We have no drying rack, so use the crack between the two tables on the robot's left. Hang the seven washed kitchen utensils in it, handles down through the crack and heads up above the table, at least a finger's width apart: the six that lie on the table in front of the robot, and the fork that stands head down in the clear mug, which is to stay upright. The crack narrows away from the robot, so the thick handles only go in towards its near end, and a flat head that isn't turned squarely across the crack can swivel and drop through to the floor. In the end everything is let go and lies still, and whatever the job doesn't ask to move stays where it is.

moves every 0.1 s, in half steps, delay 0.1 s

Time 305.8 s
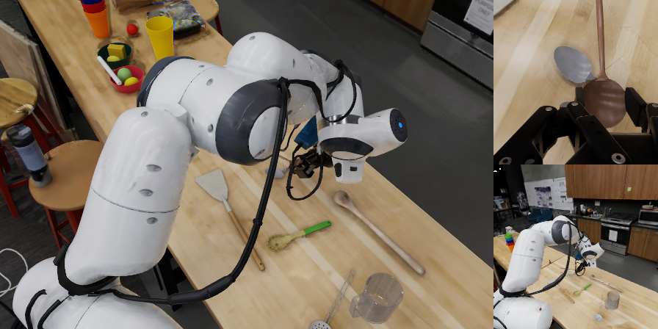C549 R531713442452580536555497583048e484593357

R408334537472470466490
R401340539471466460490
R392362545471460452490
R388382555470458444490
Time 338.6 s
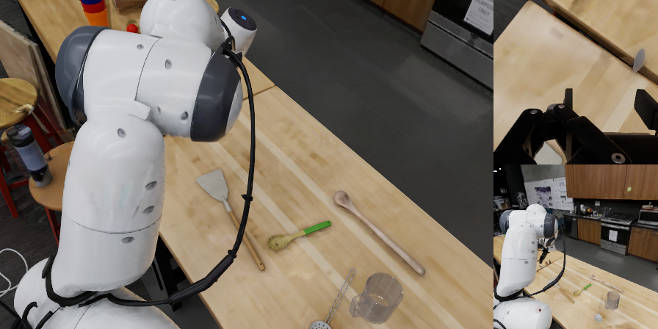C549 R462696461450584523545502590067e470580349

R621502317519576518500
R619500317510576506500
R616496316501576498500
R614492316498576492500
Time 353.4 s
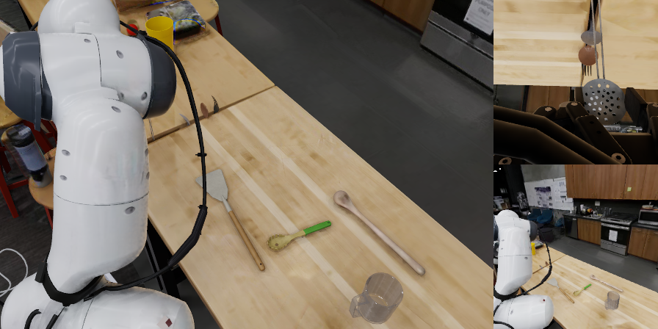C549 R429688477562568540445501583049e449588364

R497548521509498502490
R499566527507498502490
R504584530505498505490
R511604534503500505490
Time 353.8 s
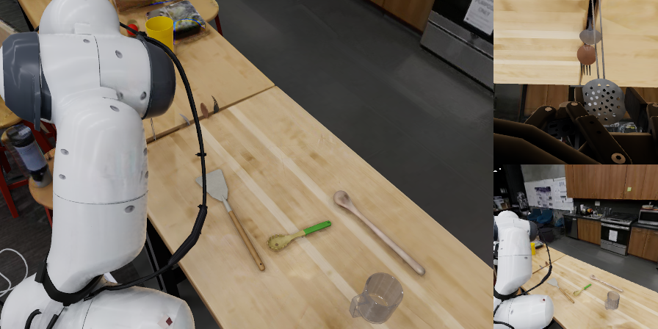C549 R430691478562566542444500583049e449590365

R518612537
R523610541
R524606543
R525602545505500503490
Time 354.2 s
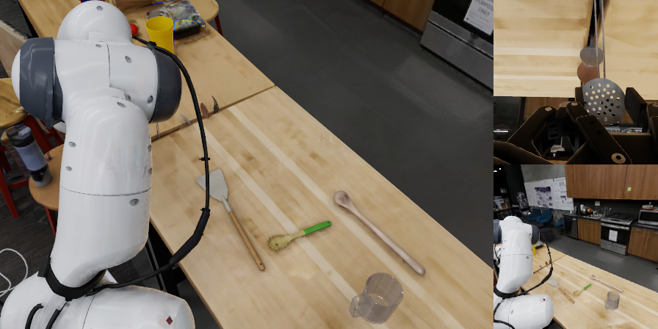C549 R434704481562567541444501583049e450596370

R525600545507500502490
R520596542507500502490
R517592539507500502490
R508582531507500504490
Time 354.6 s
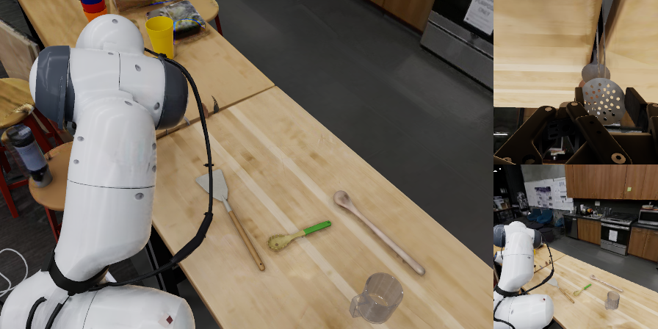C549 R440716484562567541445501583049e451603375

R504574522507500504490
R498562517507500504490
R495554512507498502490
R494544510505498503490
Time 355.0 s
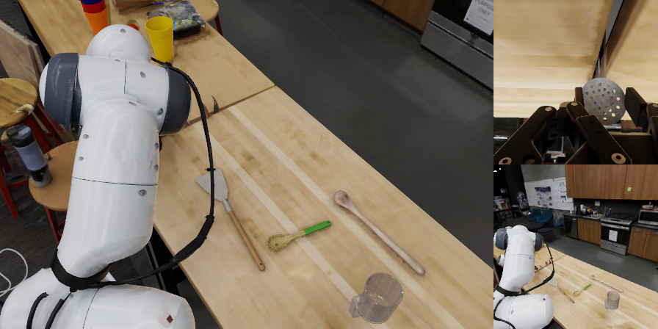C549 R441723485562567541445500583049e451607378

R494538510505500503490
R494532510505500503490
R494528510507500502490
R494526510507500502490
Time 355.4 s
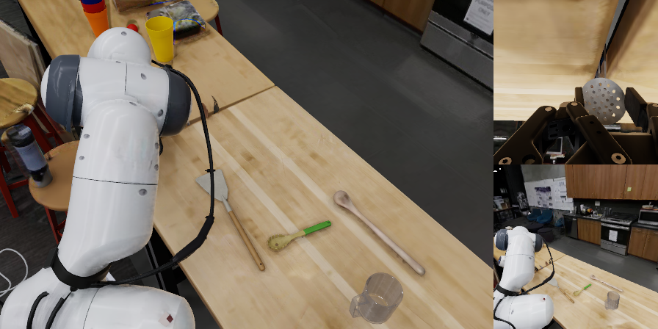C549 R441725485562567541444501583049e451608378

R494524510507500502490
R494524510505500503490
R494522510
R494514510
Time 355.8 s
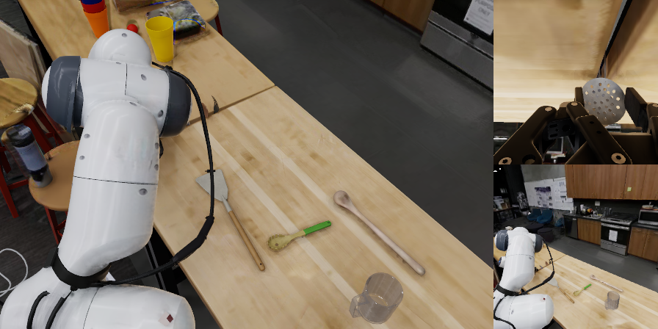C549 R441727485562567541445499583049e451609379

R494506510
R495504505
R496502501
hold
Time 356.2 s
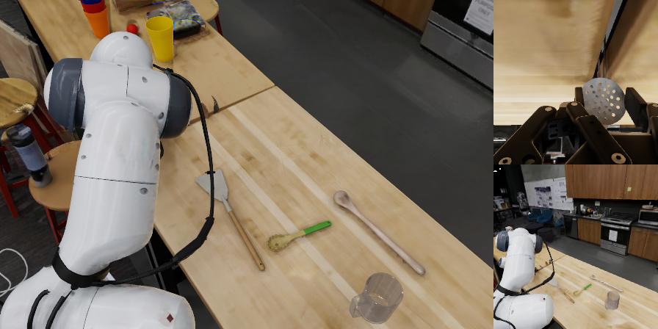C549 R441728486561566542445498583049e450611379

hold
R498502501500500500540
R498502501500500500540
R498502501500500500540
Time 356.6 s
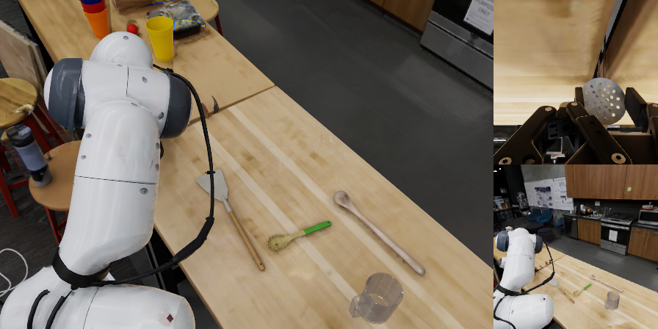C549 R440728486561567543444498583057e450611379

R500498500500500500532
R502494499500500500523
R504492501502500499513
R504492499
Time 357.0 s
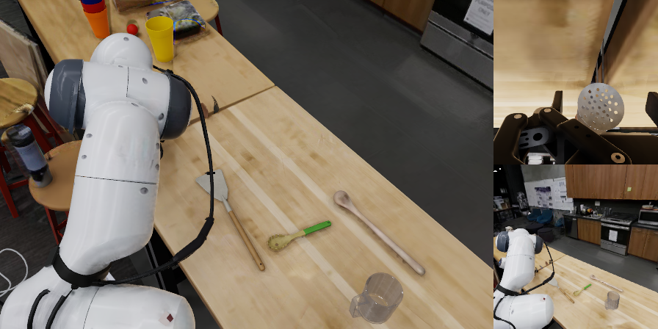C549 R440729487561567542445498583089e450611380

R504494499
R503494497
R501494498
R501494498
R501494498
R501494496
R501496496
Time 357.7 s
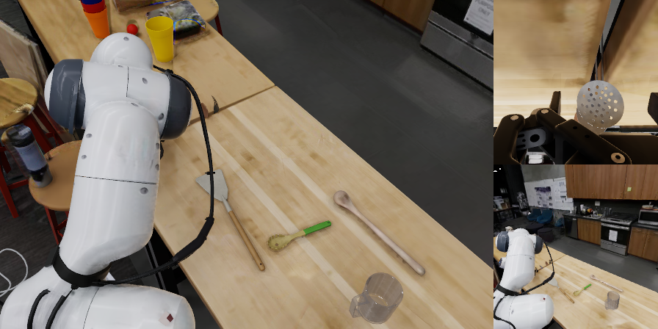C549 R440728487561567543445497583089e450611380

R500498494
R500500494
R498500494
R494498493
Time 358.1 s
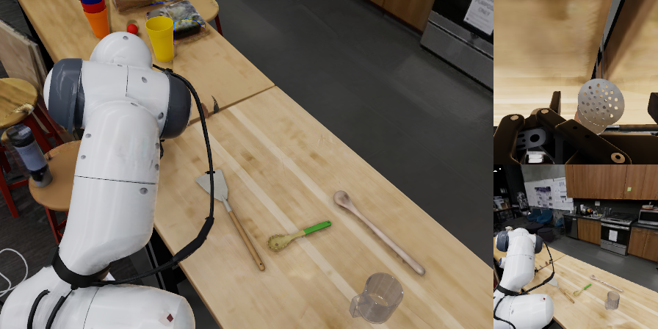C549 R440728486561566543444497583089e450611379

R482490486
R467482478
R450470468
R440460460
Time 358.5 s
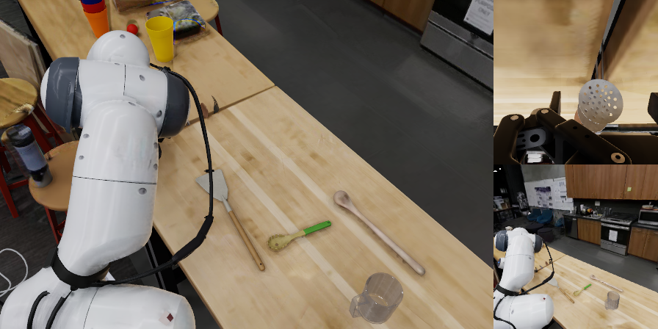C549 R437726485560566544443497582089e449608378

R443448451493500504500
R453438446489500507500
R481442443477492523500
R505454443466480536500
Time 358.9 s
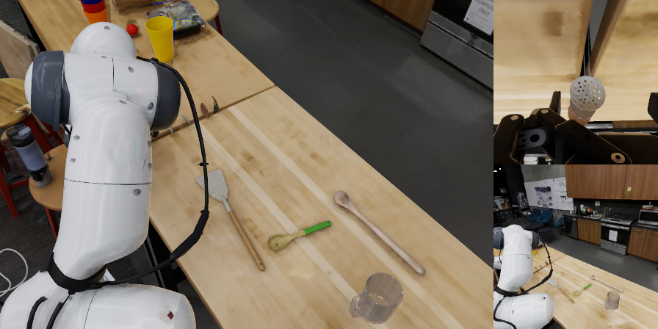C549 R428720480557569545442495581089e450602374

R534472441451468550500
R558484439443458557500
R566490437440452555482
R562492436443446550482
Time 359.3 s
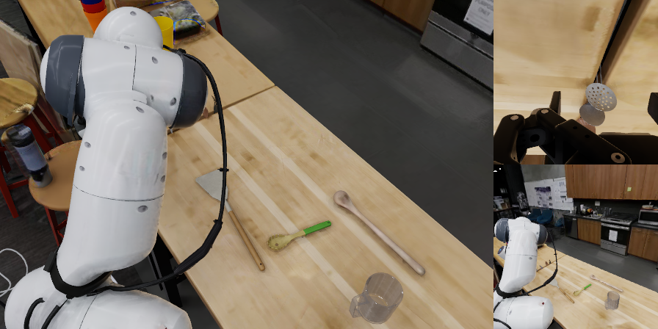C549 R435717472530590531431498572086e463594367

R558494431447436543485
R555494427450428536500
R564494421452418529500
R575496416454410523500
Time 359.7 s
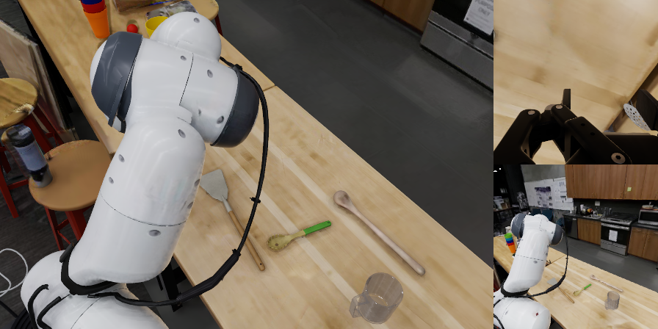C549 R448717461507599511412501547070e479592359

R580496412451408519500
R582494414446406516500
R576492422437412513500
R567488434430418508500
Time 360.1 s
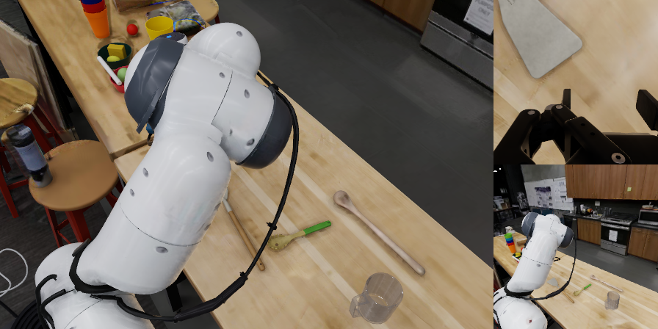C549 R464718445505599487400505504070e488594356

R554486448420430503500
R547488458415438498500
R536494472417448493500
R531498483423456490500
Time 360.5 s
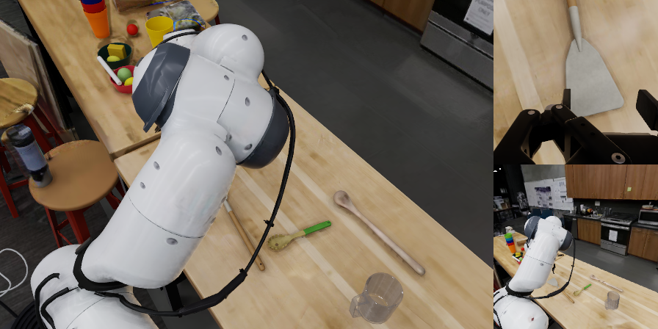C549 R475716434520586453405506470070e486600363

R524502496442470491500
R516504504457480495500
R510502508473490501500
R509498510483496507500
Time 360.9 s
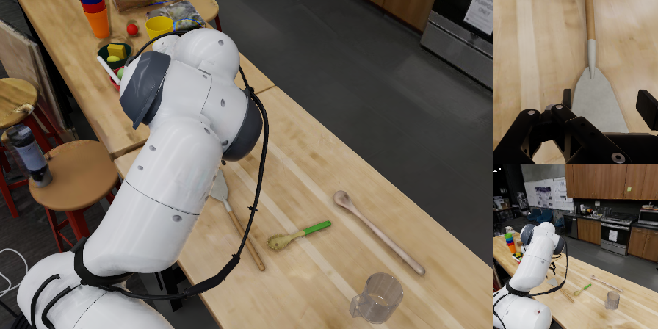C549 R477717432533571438410505457070e479609373

R507494511488498507500
R505492509490498509500
R502494508492498508500
R498498507493500506500
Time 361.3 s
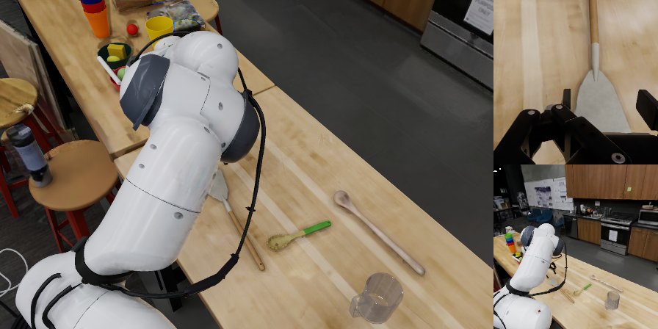C549 R478717432533570436410502456070e478612374

R496498507
R496498507
R495498505
R497498503
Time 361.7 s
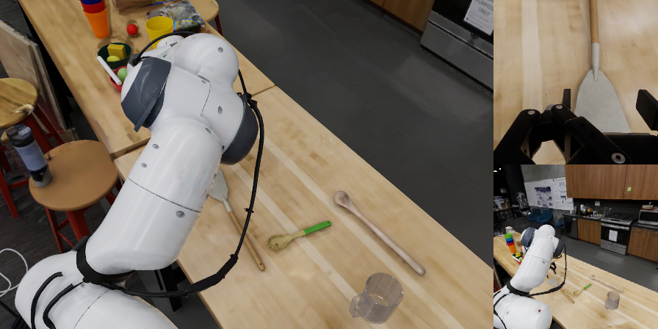C549 R478717433532569435410500456070e478614375

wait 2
R499498496
R499498496
R501498496
R501498496
R501498496
R501498496
R501498496
R502504491
R503508489
R508528475
